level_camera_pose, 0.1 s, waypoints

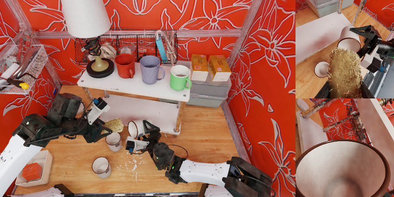R -28 671 391, -45 5 89, 35 -91 23, 73. L -163 570 332, 63 70 35, 62 -19 -76, 42. Camera 882, -1 76 64, 100 1 0
R493668348455505589535409523073 L459643333563570535562481424042

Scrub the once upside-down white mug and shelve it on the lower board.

R494660347456493589545412515063 L459639331565568535562481424032
